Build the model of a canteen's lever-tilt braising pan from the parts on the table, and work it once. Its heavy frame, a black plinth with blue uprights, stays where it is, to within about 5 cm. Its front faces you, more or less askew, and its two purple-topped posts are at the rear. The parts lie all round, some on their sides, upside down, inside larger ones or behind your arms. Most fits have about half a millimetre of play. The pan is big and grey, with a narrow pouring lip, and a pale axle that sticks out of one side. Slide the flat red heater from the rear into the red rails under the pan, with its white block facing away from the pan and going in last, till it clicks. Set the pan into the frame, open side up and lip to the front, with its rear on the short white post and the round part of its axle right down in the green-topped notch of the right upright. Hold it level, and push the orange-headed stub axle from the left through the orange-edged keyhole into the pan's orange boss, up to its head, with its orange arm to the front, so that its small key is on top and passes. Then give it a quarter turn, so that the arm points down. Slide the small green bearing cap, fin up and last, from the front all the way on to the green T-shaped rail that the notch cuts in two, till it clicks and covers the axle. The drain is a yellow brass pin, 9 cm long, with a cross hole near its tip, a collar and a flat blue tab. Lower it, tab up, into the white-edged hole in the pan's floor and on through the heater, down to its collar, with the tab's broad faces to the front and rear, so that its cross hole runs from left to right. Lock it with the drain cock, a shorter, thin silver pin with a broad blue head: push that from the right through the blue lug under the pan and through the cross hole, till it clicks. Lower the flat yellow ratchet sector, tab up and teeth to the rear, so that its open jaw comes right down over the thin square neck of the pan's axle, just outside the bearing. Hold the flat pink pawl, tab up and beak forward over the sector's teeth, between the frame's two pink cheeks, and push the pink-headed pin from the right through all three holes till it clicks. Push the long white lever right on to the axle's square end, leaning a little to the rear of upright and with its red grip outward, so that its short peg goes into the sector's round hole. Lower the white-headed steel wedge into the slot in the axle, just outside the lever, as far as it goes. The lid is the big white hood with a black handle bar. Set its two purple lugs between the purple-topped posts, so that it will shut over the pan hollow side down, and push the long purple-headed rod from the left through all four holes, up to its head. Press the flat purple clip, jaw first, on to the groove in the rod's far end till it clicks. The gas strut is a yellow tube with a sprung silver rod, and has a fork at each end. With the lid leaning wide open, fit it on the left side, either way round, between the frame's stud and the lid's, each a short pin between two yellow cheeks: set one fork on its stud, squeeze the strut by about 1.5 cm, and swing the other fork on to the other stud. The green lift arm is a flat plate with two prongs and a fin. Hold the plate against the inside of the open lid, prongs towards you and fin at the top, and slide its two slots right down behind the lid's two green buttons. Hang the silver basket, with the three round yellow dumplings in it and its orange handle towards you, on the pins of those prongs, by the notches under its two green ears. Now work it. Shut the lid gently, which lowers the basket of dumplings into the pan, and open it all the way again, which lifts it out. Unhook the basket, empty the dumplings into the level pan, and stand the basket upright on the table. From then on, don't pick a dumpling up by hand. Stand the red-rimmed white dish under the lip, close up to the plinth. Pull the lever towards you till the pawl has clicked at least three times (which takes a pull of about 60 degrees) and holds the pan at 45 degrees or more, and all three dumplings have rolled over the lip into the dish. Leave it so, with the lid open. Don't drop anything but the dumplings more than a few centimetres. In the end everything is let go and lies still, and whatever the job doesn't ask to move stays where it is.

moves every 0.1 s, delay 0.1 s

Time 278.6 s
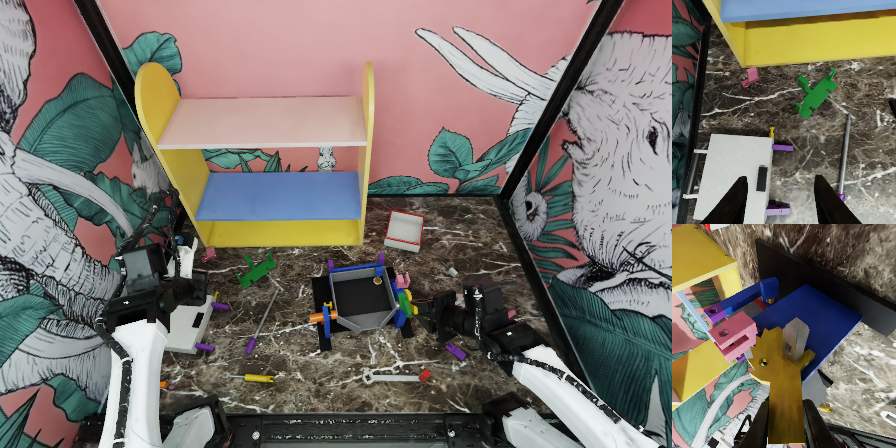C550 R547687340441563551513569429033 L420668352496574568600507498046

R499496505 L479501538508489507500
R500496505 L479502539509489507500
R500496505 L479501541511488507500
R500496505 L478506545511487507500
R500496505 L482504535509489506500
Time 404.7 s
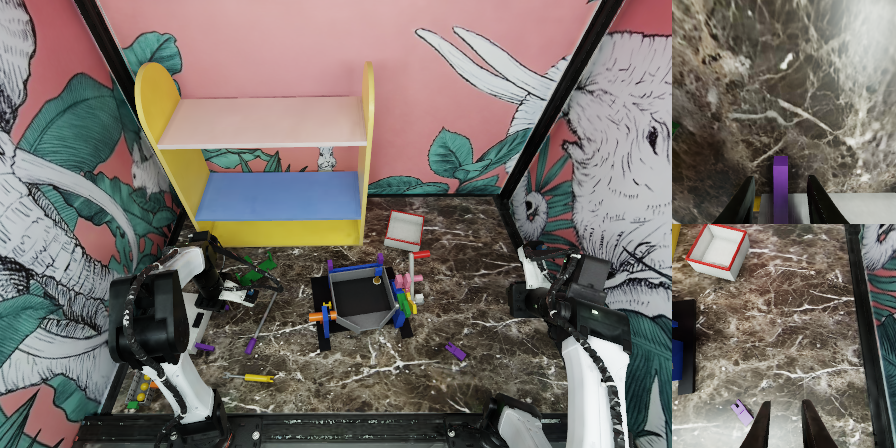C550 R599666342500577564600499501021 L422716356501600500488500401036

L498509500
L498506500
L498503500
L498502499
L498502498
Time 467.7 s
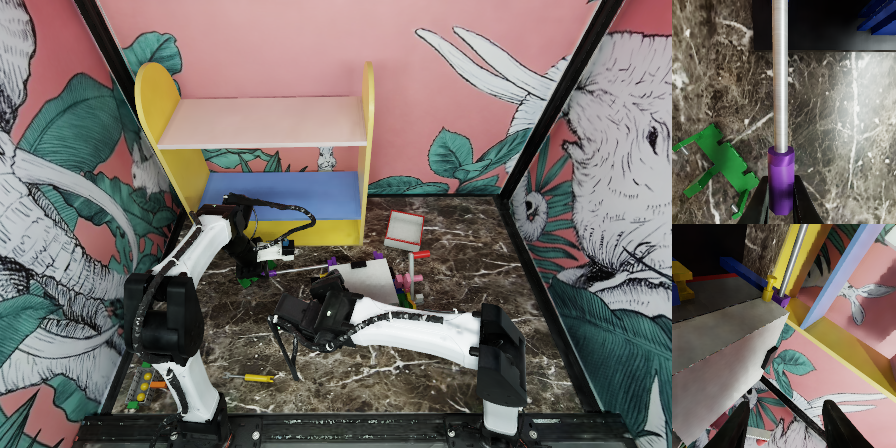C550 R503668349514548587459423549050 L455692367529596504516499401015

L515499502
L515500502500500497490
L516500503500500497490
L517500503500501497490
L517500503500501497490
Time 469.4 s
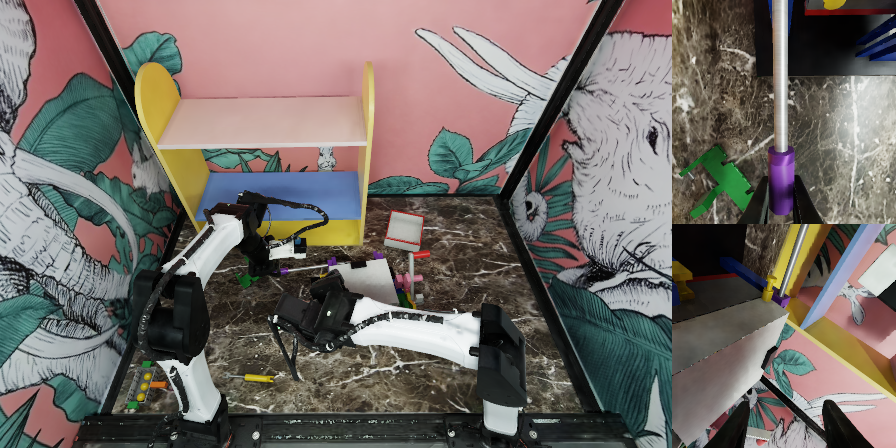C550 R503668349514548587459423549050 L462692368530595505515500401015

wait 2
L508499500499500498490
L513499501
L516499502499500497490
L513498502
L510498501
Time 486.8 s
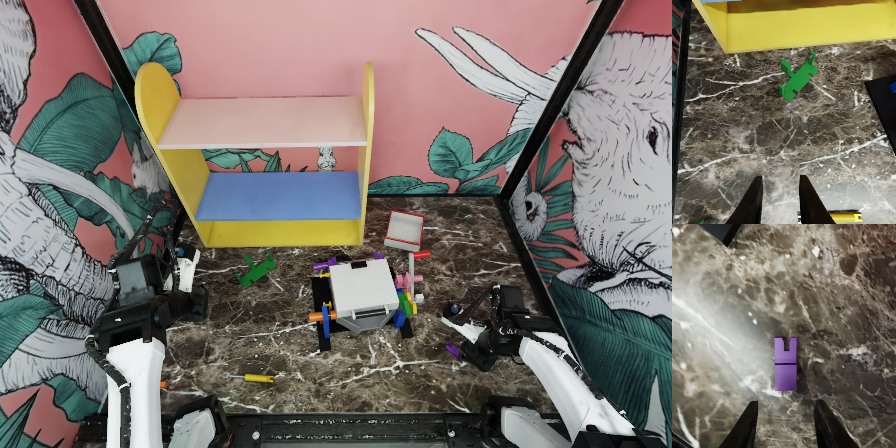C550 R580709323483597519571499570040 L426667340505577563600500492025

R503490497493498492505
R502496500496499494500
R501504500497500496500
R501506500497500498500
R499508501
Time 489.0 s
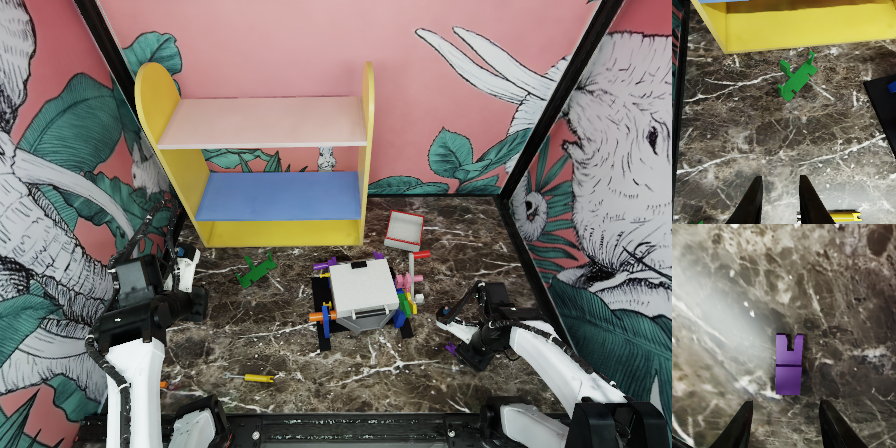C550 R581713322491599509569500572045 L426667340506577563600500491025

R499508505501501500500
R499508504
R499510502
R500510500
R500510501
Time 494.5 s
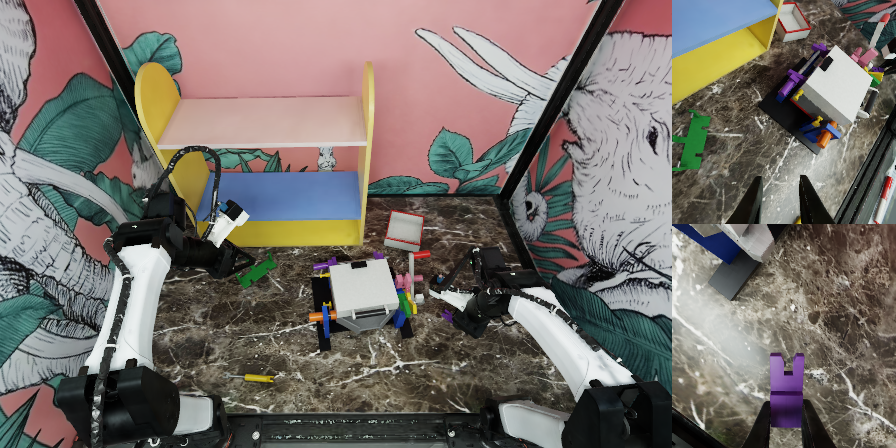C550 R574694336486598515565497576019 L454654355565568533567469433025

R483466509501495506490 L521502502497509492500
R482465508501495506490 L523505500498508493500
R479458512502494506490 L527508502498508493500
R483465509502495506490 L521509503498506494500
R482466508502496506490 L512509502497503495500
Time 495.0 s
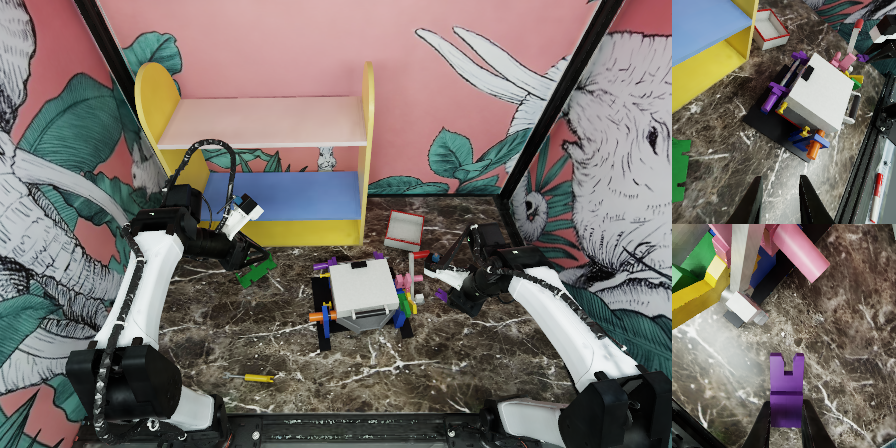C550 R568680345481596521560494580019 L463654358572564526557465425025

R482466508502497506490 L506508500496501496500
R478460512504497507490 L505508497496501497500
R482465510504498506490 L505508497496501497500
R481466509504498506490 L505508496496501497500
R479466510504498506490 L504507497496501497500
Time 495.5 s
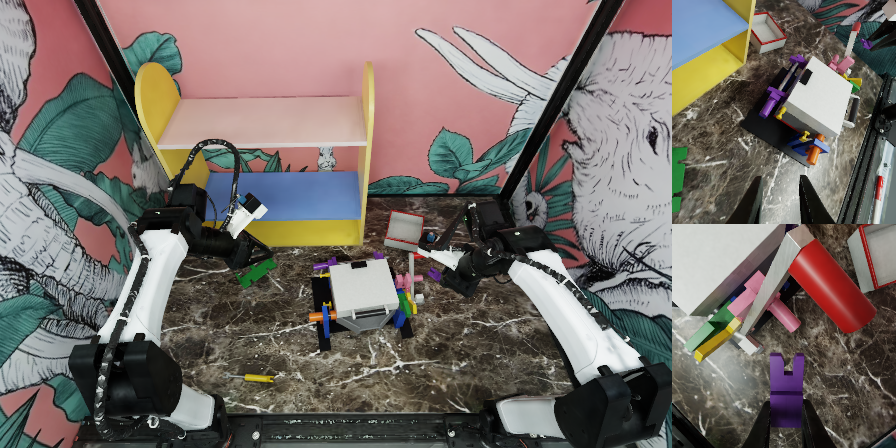C550 R563670351477594527558492581019 L463655359573563525556464425025

R477464513505497507490 L503504498497501498500
R474465518508497507490 L502502499
R472468521510496507490
R469470525512495506490
R475474523512496506490
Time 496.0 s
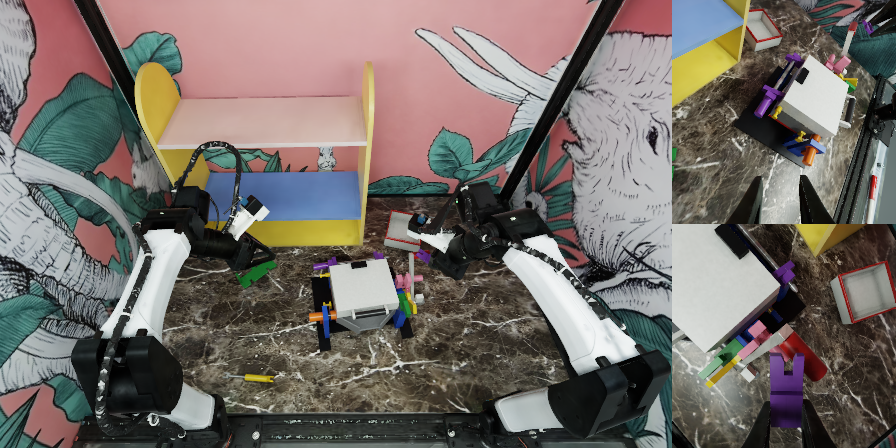C550 R555660358471590533555487582019 L464656359575562523555461426025

R473476526514496505490
R470478528516495505490
R473480526514496504490
R471482528516496504490
R469481531518496504490
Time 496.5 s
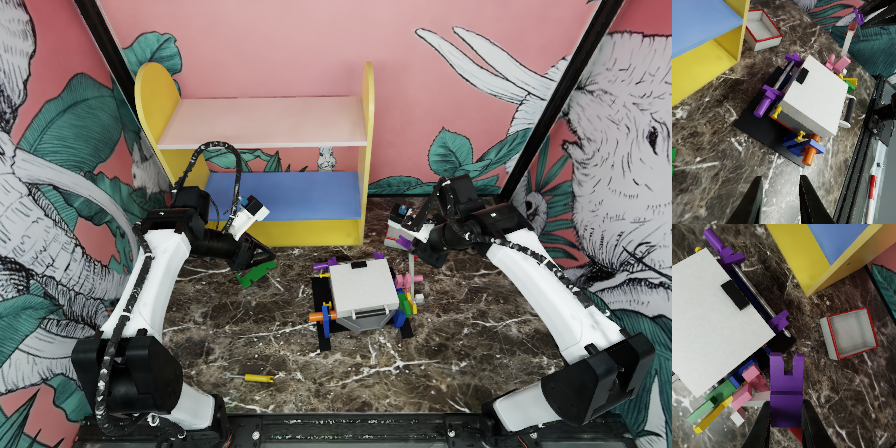C550 R544658365465584542550479584019 L464656359575562523555461426025

R462481532521495505490
R458485532521495505490
R465488528518496505490
R463488526519496505490
R461487525520496506490
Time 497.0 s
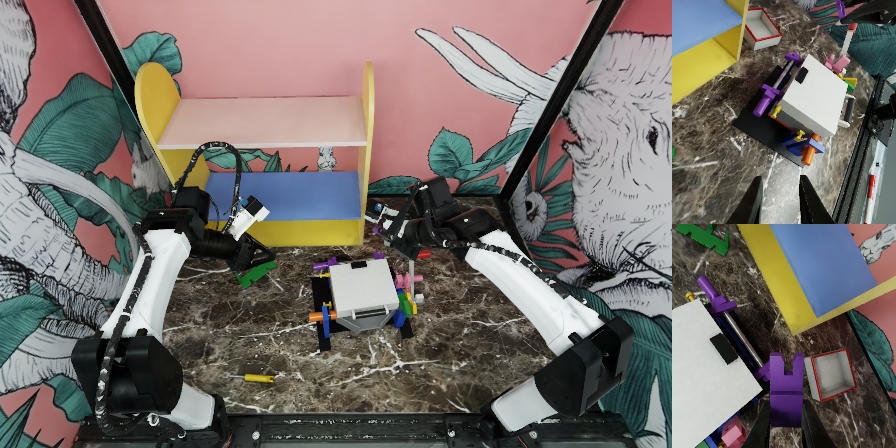C550 R529657374458573555544464582019 L464656358575562523555461426025

R455486523521495506490
R452486519521495507490
R452486517521495508490
R452485514521495508490
R452484510522494509490
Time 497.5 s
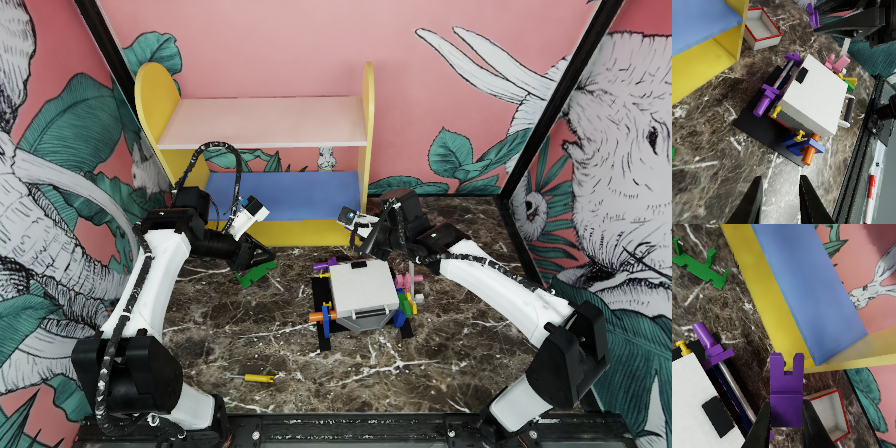C550 R513659377450561562540452578019 L464656358575562523555461426025

R452484506522494509490
R454485503521495509490
R455484500520495510490
R456484496520495511490
R460484494519496511490
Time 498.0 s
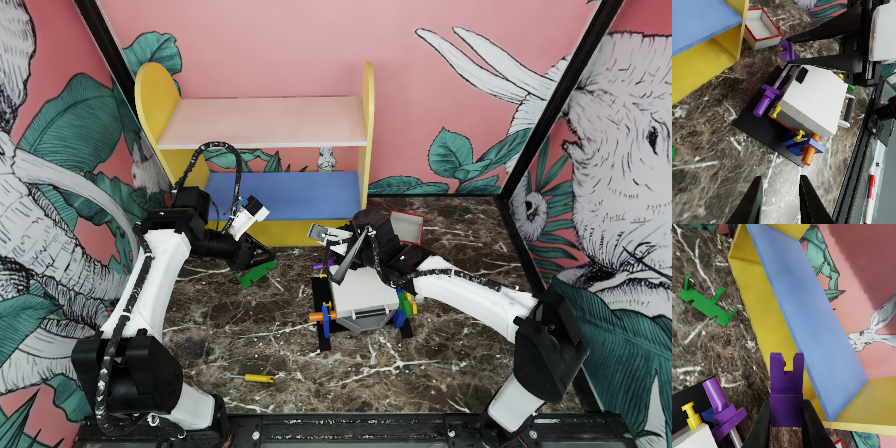C550 R495662375440545566536441573019 L464656358575562523555461426025

R463488490517496510490
R467490488514496509490
R473492488512497508490
R479490491510497507490
R483489493509498507490
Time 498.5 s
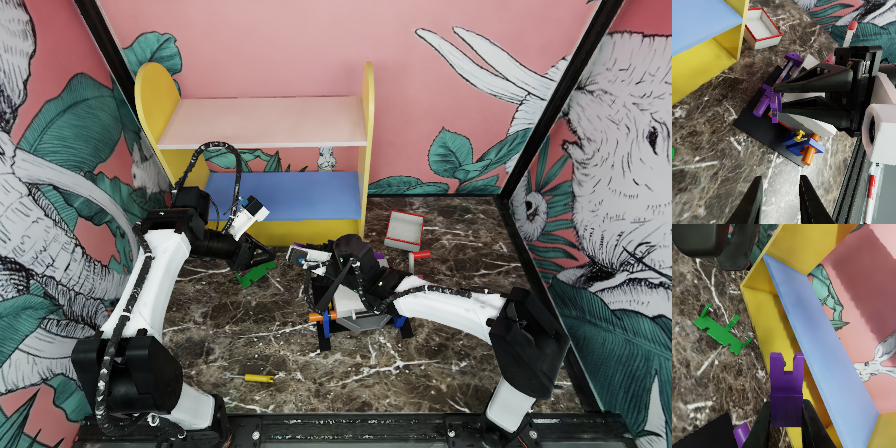C550 R481666367432533566534435568019 L464656358575562523555461426025

R486489495508499506490
R488490495508499505490
R489491495507499505490
R490491496506499504490
R491491497505499504490
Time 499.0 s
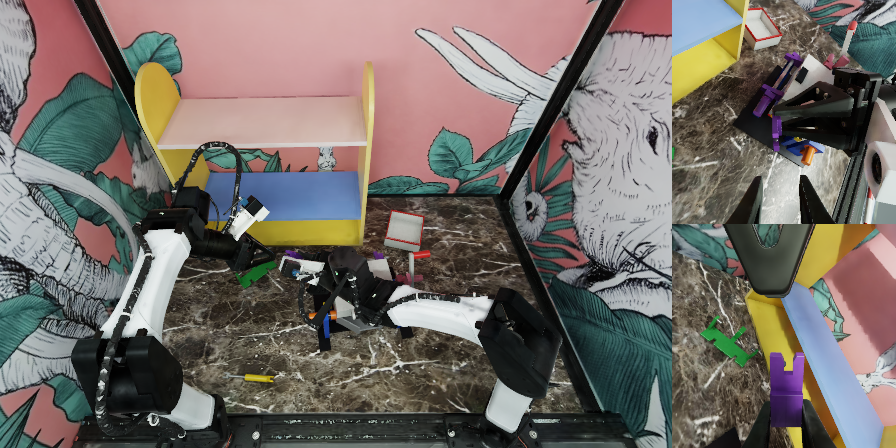C550 R478668364430528565535433566019 L464656358575562523555461426025

R491491497505499504490
R492492496505499504490
R493493497505500503490
R495492499504500503490
R496490502504500503490
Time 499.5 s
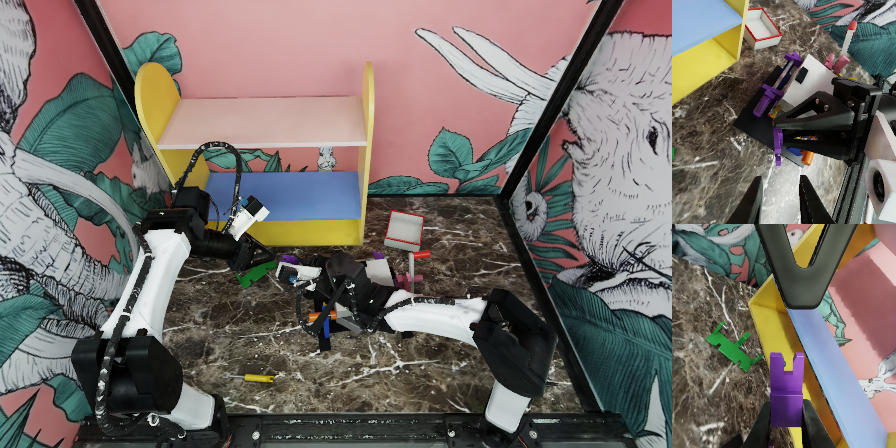C550 R476668362428526565535433565019 L464656358575562523555461426025

R497489503504501503490
R497490503503501502490
R497491503503501502490
R497491502503500502490
R497491501502500502490
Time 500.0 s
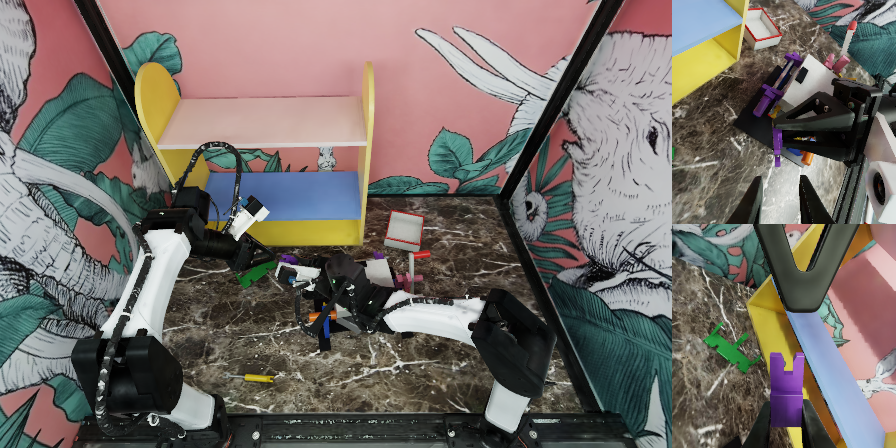C550 R476668362429525566535432564019 L464656358575562523555461426025

R498491501
R498493501
R498493501
R499494501
R499497500
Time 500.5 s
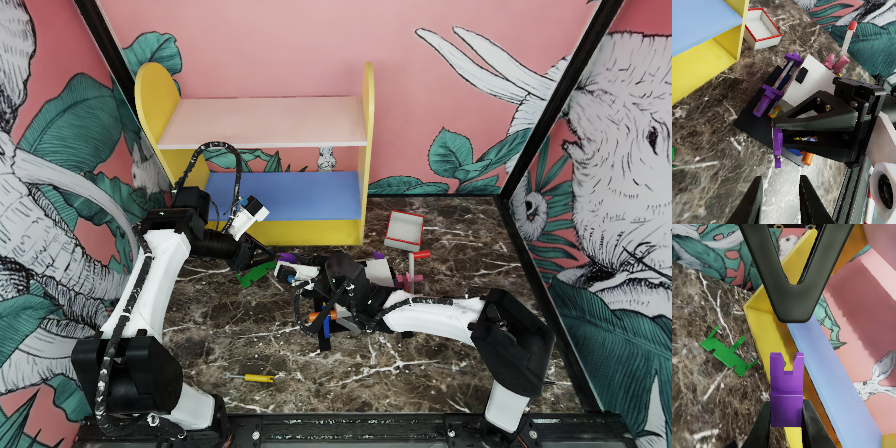C550 R475666363428522566536432563019 L464656358575562523555461426025

hold
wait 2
L505505502501499500500
L510509504
L513511506
L511508509503498500500
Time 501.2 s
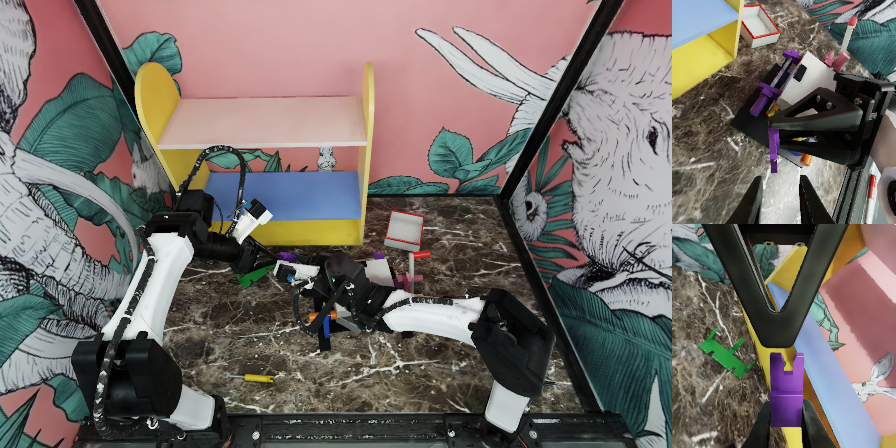C550 R475666363428522566537432563019 L467658357575562522554460426025

L506504510503497500500
L504502509503497500500
L504501510502497500500
L506503508
L506505508
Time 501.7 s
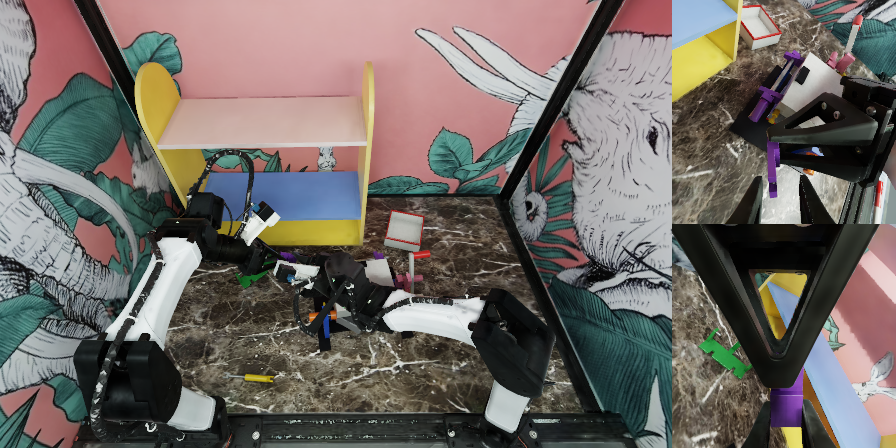C550 R475666363428522566537432563019 L470661359575562523555462426025

L506505508
L504503508
L502501507
L500501506
L500501505
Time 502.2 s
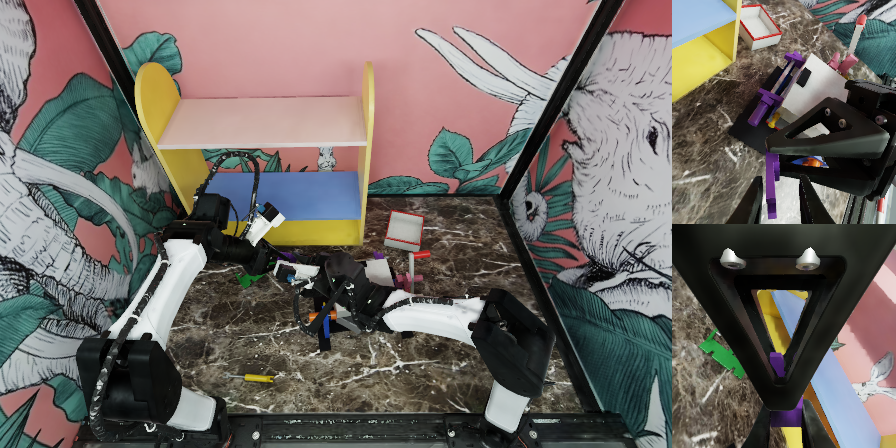C550 R475666363428522566537432563019 L472662360574562524555462426025

L500501505
L500500504
L500500504
L500500503
hold
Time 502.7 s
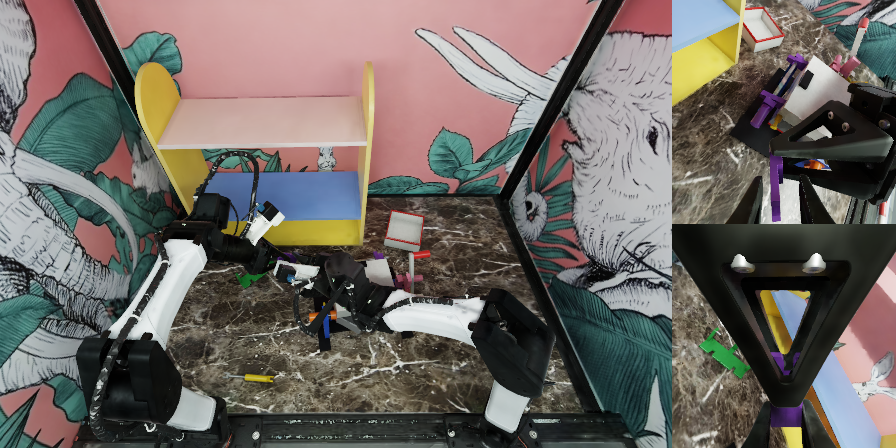C550 R475666363428523566536432563019 L472662361574562525556462426025

hold
hold
hold
L500501500500500500476
L500501500500500500476
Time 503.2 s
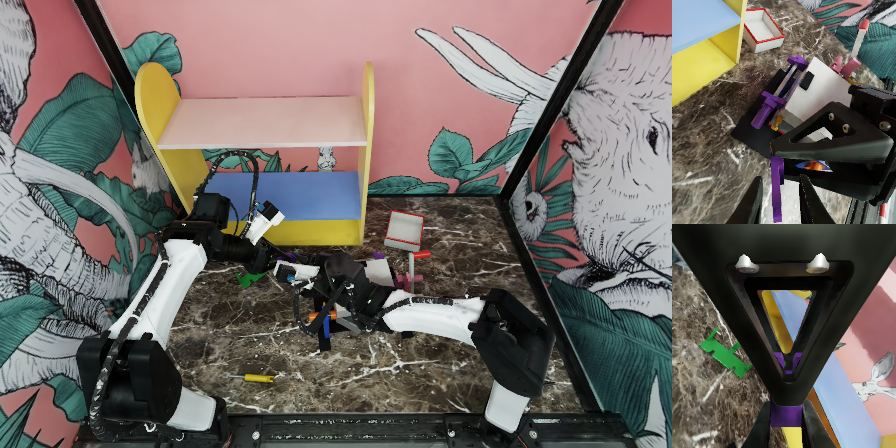C550 R475666363428523566536432563019 L471662361574562525557463426017

L501501500500501500491
L502500497
L502500497
L502500497
L502500498
L502500498
L502500498
L502499498
L502499498
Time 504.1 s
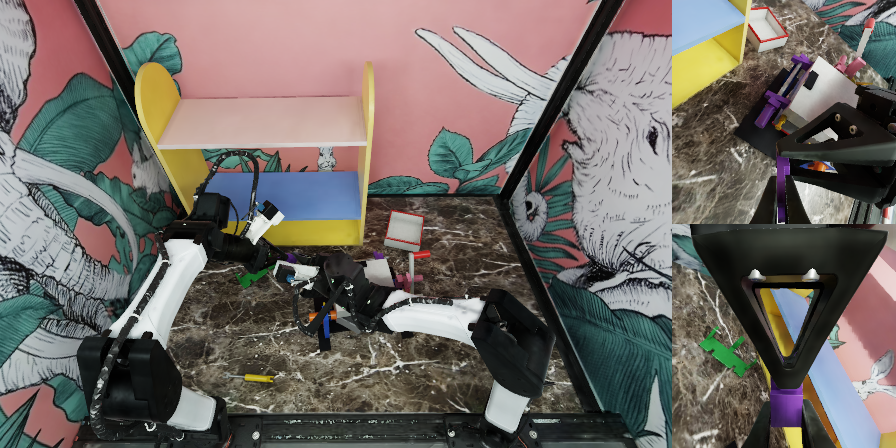C550 R475666363429523566537432563019 L471663362573563526557463427005

L502499498
L502498498
L502498498
L502498498
L502498498
L501498499
L501498499
L501498499
R500499501 L501498499
R501501504500501500490 L501498499
R501501503500501500514 L502498499
R501500503500501500510 L501498499
R501501503500501500508 L501498499
R503503505 L496501505500496502497
R504504505499503498500 L493502509500494503497
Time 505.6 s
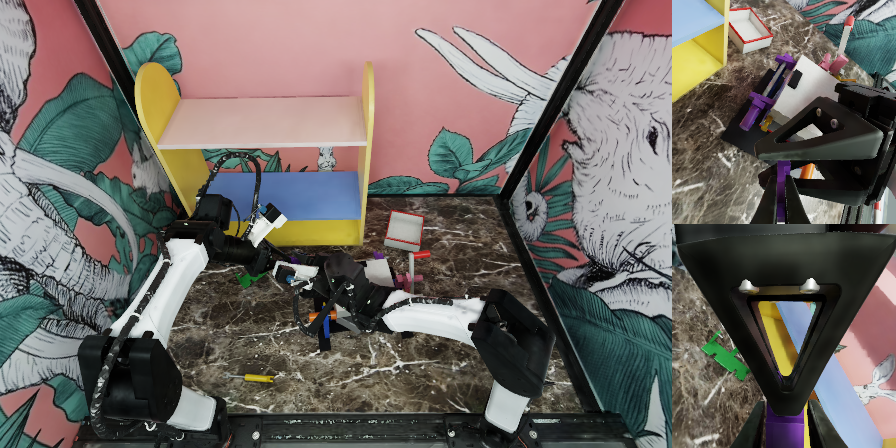C550 R474665362427522565536432564029 L473662359577560521551461423004

R505505506499503498500 L493503509500494503497
R505505506499503498500 L493502509501494504497
R504504505499503498500 L494502507501495503497
R503504503499502498500 L496502505501497503497
R502504502 L497501502
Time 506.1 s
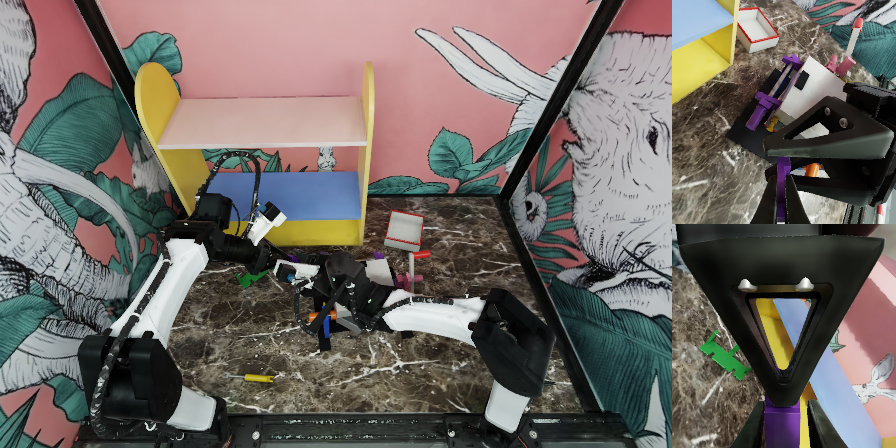C550 R475665363428522565537432563029 L473662360575561523554462425004

R501504501
R501503501
hold
hold
hold
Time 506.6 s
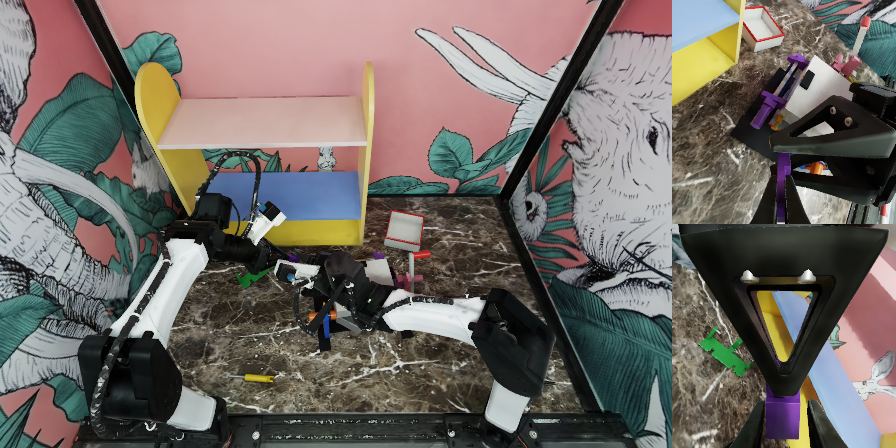C550 R475666363429524566536432563029 L472663361574562525556463426005

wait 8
R505498493
R511496486
R520498484494501501500
R527497484489502502500
R528490491483503505500
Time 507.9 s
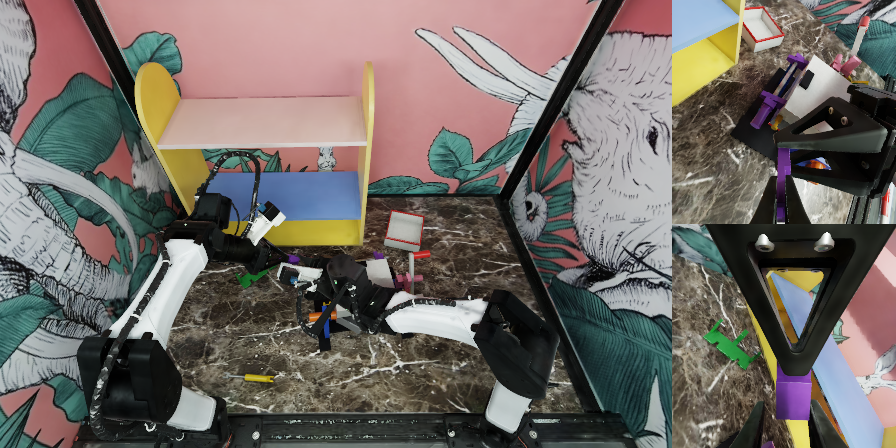C550 R478668362430526566536433565029 L472663361574563525556463426005

R526489497479503506500
R527491503475505507500
R525488505474505508500
R525482502474506510500
R526478499474506511500
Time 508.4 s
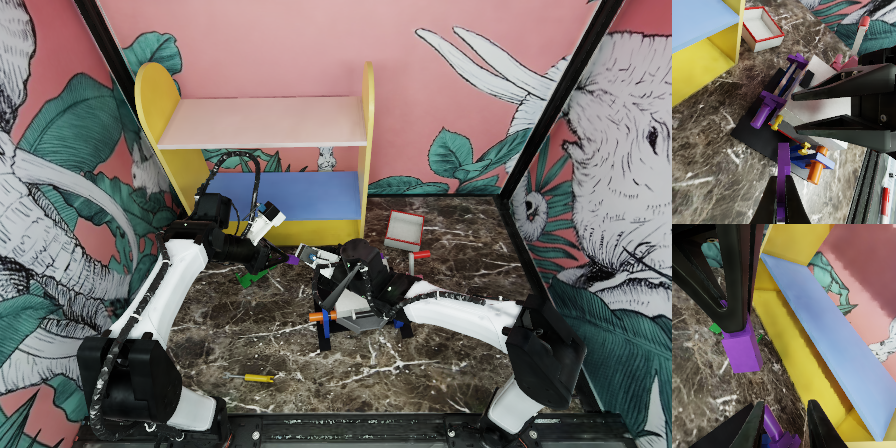C550 R488665365434538565547453575029 L472663361574563525556463426005

R528477496473507511500
R528478494473507511500
R529480491473507511500
R530481488474508511500
R530481486474508511500
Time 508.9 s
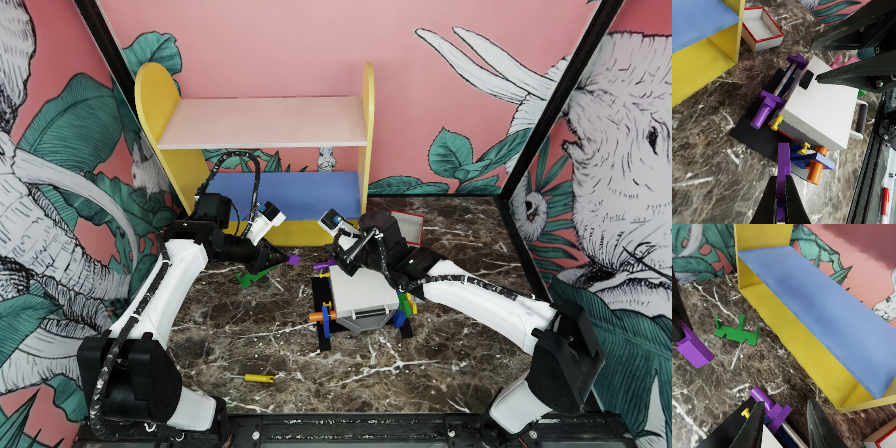C550 R500657370438550560563486577029 L472662361574562525556463426005

R530480484474509512500
R529479484475509512500
R528480483475509512500
R525482484476509512500 L507498514508501500496
R523484485476510512500 L513497528517503500497
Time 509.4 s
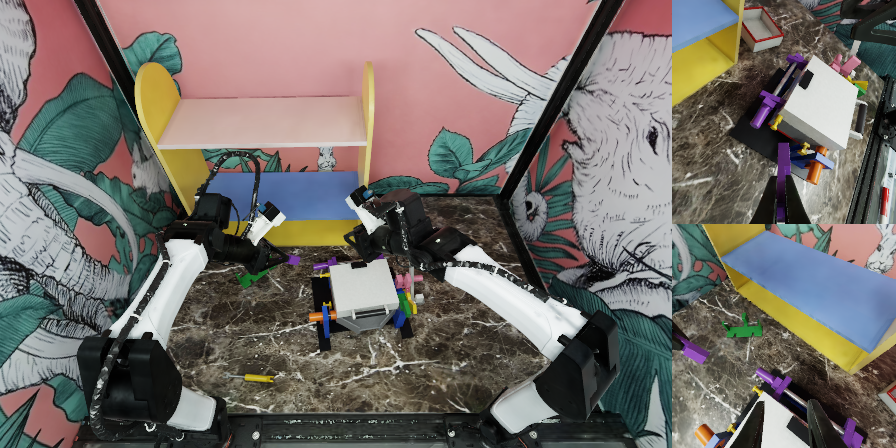C550 R510651370440557555573512567029 L472662361574562525556463425005

R515489485482506509500 L512497527516502500497
R513490487482506509500 L518499532519503500497
R513491489482507510500 L523501537520504501496
R511492491485506508500 L520503533517503501497
R511495494484507508500 L524503535519503501496
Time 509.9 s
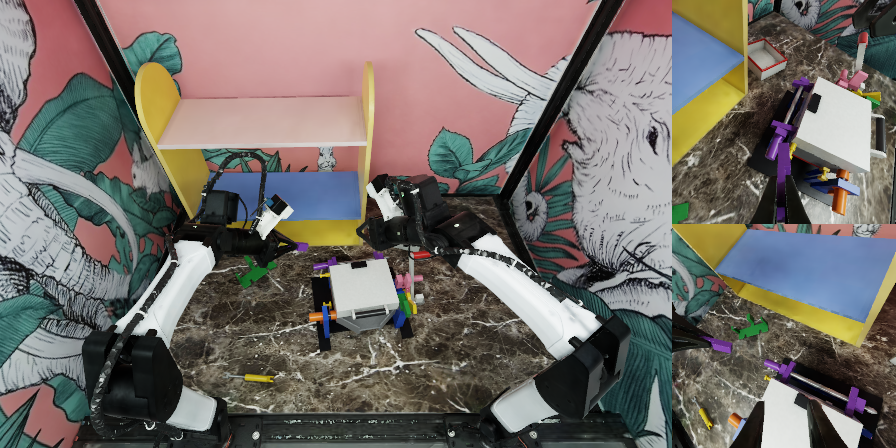C550 R517647370440562551579534552029 L478660369577555533551479416005

R510498494481507508500 L526502537522503500496
R507500494484505507500 L523501532519502501497
R509501495482507508500 L527499532521502500496
R510502494480508508500 L530496533523502499496
R507501494483506507500 L526497528520502499497
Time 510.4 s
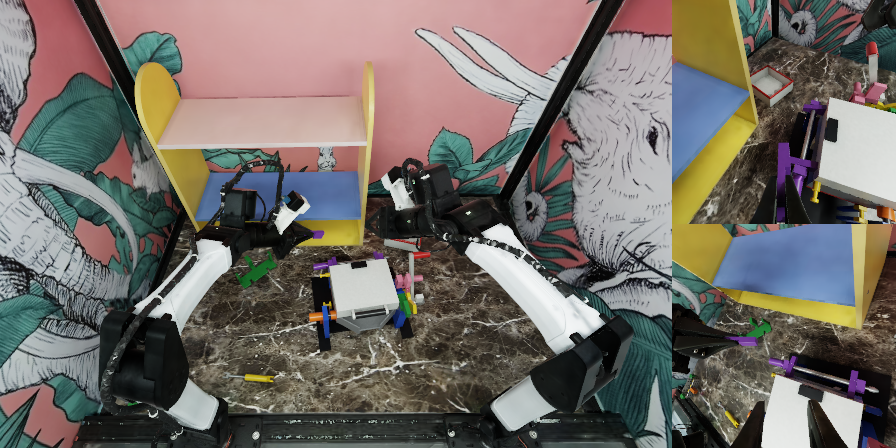C550 R521645372440565547580548535029 L487660378580546539545498411005

R509500494482507508500 L530495527521502498496
R510501492480508508500 L533493526524502497496
R507501492484506507500 L527493522520501497496
R508500493483507507500 L530492519521501496496
R509500491480508509500 L530489518522500495497
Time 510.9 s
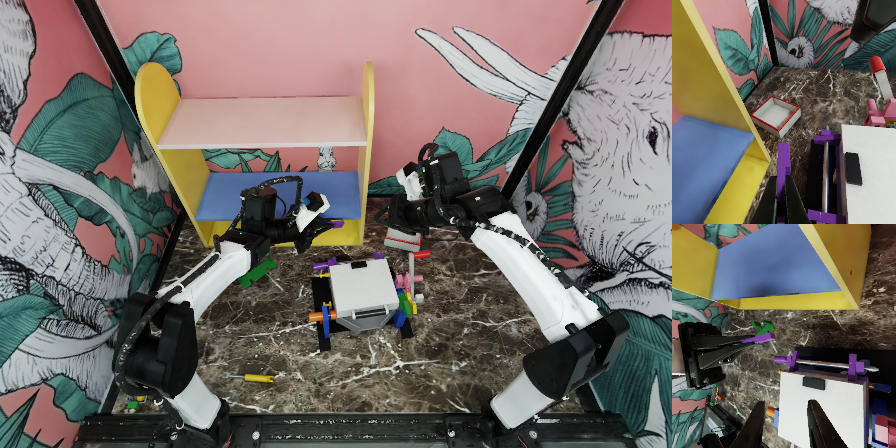C550 R526644373440568542579560513029 L499658383585531542538518409005

R512497493478511510500 L536485515525501493496
R514498493476512511500 L541484511526502492496
R513499490475513511500 L540482506527502490496
R513499489475512511500 L537478503527501489496
R512499488475513511500 L535476498527501487496
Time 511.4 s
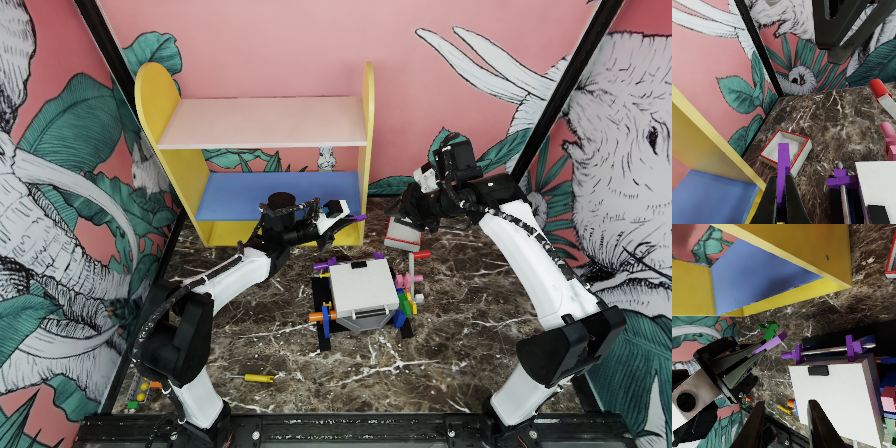C550 R532641376440570538572568487029 L512654384590514542534537414005

R512498488475513512500 L533474494527501486496
R512498487475513512500 L531480490523501486496
R512497487475513512500 L529486487520501487496
R506499487480508509500 L519490493513499491496
R505498487480508509500 L515493494511498492496
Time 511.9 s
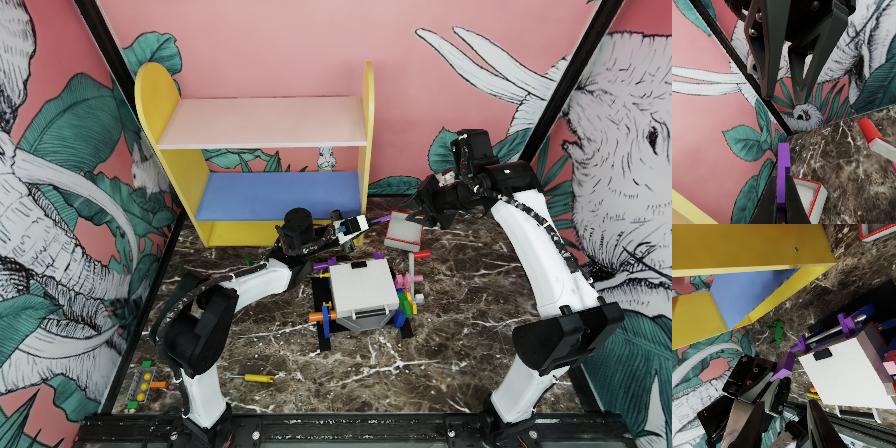C550 R539639376438571533558570457029 L526649377594492534533554423005

R506498486479509510500 L513494495509498492496
R505499488483507508500 L510498498506497494496
R507498491484508508500 L509503501503497496496
R506497492486507508500 L504504505501496497496
R505497494488507507500 L502504508500495498496
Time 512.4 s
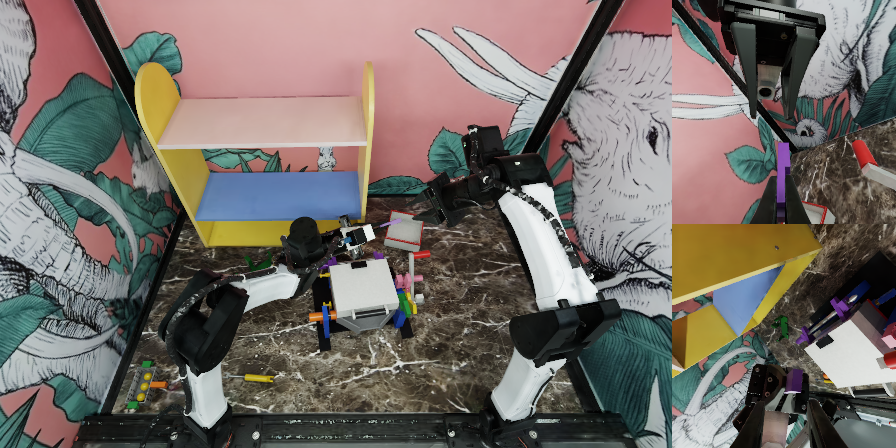C550 R543637376436571529544565438029 L529646373594482530534560428005

R500502494490504506500 L502506508499495498496
R494505493492502505500 L502507508499495499496
R490507493493500504500 L502507507499496499497
R489510495493499504500 L502504504
R489510495494499504500
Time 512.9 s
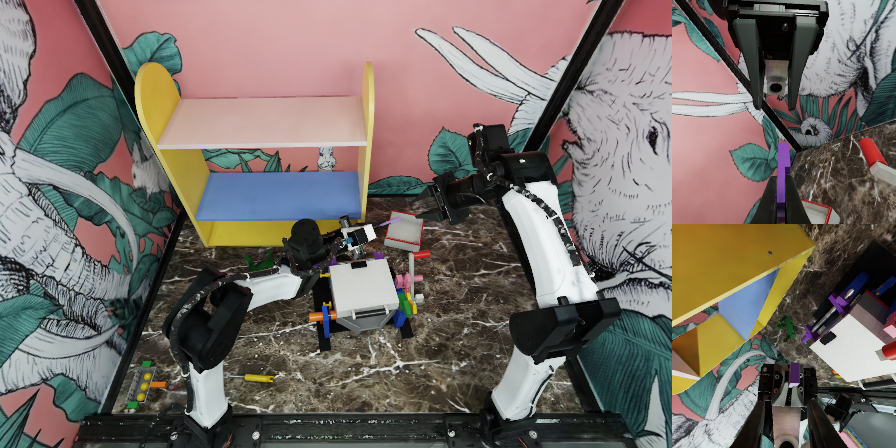C550 R544637376435571529537562431029 L530647375592482533537559429005

R488510496495498503500
R489508495496498503500
R490505494497497502500
R492505494497497502500
R493504493497497502500
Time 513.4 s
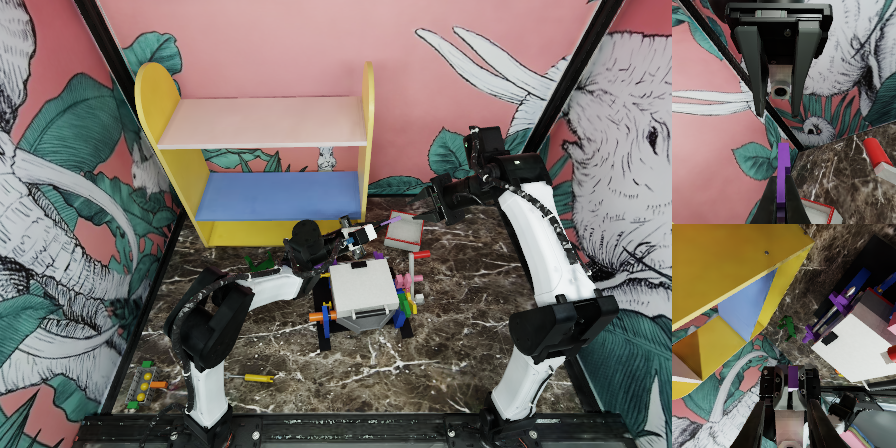C550 R543639377435570528535561429029 L530647376592481535539559429005

R493504493497497502500
R493504493497497502500
R493504493498497502500
R495502495
R498500497
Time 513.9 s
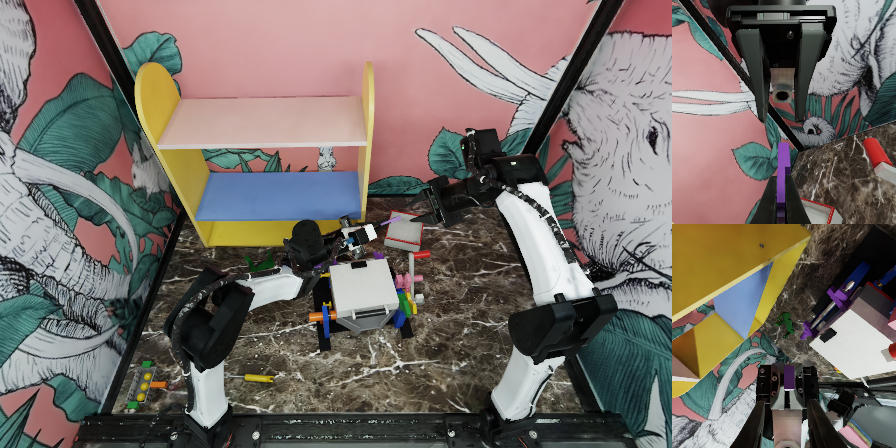C550 R541641376433570524536559428029 L530647376592481535539559429005

R500495498
R501496499
R501496499
R501496499
R501496499
R501497499
R501497499
R501497499
R501497499
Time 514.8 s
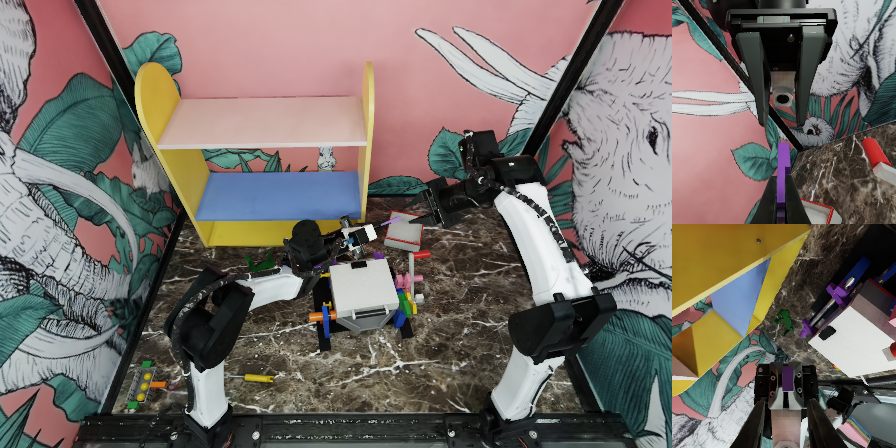C550 R541641376433570524536560428029 L530647375592481534538559429005

R501498499
hold
hold
hold
hold
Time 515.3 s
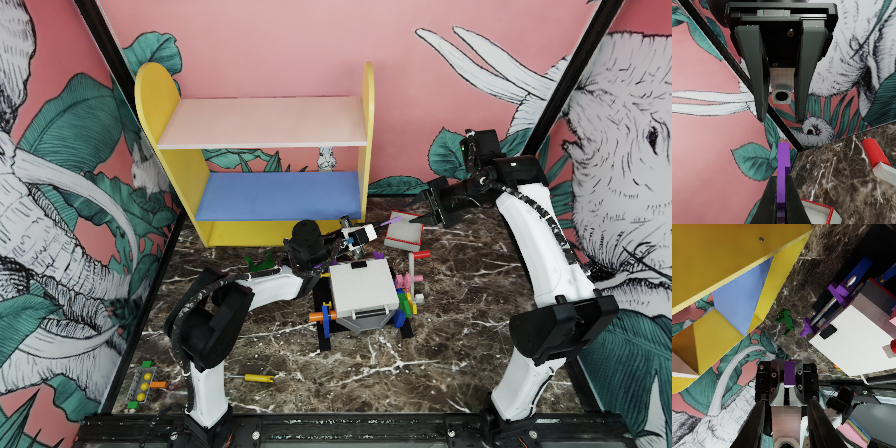C550 R541640375433569525536561429029 L530647375592481534538559429005

R494507502
R489511504500498500500
R486514505
R486512506
R491509506
R493508506
